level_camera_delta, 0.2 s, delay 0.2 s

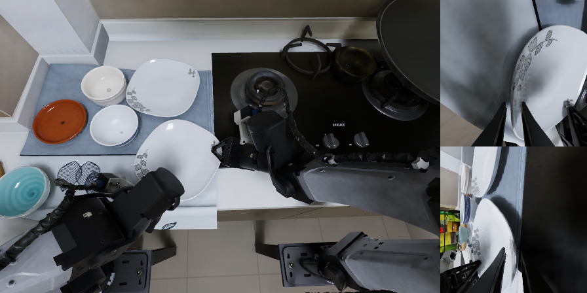R 7 516 207, -67 64 38, 72 69 9, 25. L -133 516 99, 4 89 45, 43 -42 80, 25. Camera 543, 2 92 39, 100 -2 0

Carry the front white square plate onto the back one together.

R502501503501502499498 L500500502500500500498
